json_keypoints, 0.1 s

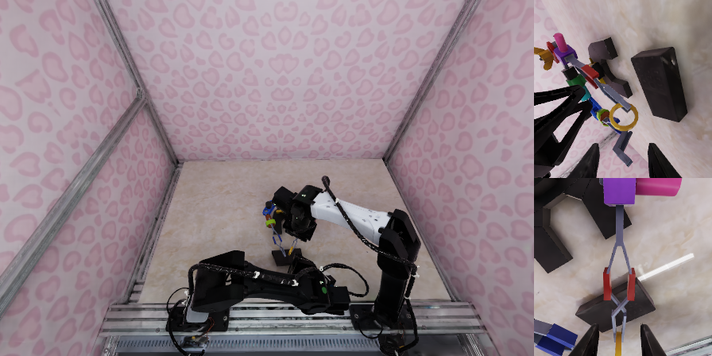R 243 -40 115, 7 -2 -100, -48 -88 -1, 34. L 150 -22 113, 82 10 -56, -56 33 -76, 42. Camera -133 67 872, 66 0 -75, -1 -100 -1
{"right": {"points": [234.9, -37.5, 234.3, 255.8, -16.4, 115.0, 229.9, -63.6, 114.2]}, "left": {"points": [51.4, -34.0, 181.1, 132.5, -12.5, 90.0, 167.1, -32.5, 136.9]}}

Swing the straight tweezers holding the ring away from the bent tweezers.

{"right": {"points": [223.4, -31.9, 215.9, 245.0, -12.7, 96.9, 221.3, -54.7, 95.6]}, "left": {"points": [51.4, -34.0, 181.1, 132.6, -12.5, 90.1, 167.0, -32.4, 136.8]}}
